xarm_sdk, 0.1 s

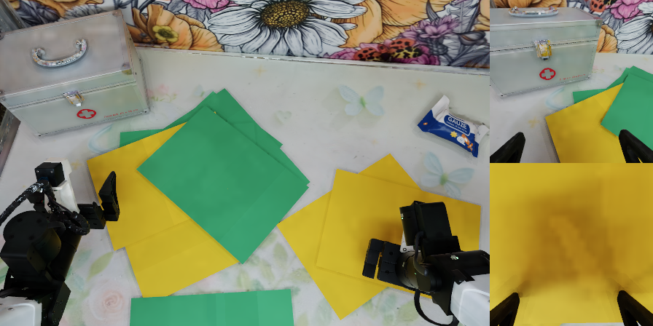R 285 -267 21, 20 -5 -98, -20 -98 1, 94. L 387 314 108, 95 2 -31, 4 -100 3, 94. Camera 149 3 772, 40 3 -92, 8 -100 0
right.set_servo_cartesian([285.4, -266.6, 20.8, 179.7, -11.8, -11.4])
right.set_gripper_position(850)
left.set_servo_cartesian([387.3, 313.8, 107.9, 173.9, -71.7, 7.8])
left.set_gripper_position(850)

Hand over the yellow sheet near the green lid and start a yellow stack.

right.set_servo_cartesian([280.7, -268.2, 14.2, 179.3, -11.6, -11.0])
